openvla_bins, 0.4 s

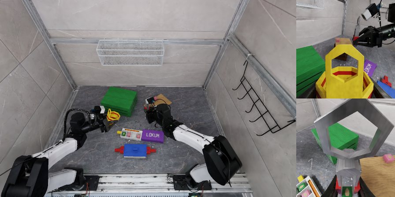R -5 68 850, -54 -34 77, 82 -43 38, 26. L -202 108 796, 85 -31 43, 53 58 -62, 67. Camera 877, 1 -65 -76

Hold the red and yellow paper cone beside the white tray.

113 160 136 129 91 84 57 128 128 128 128 128 128 167
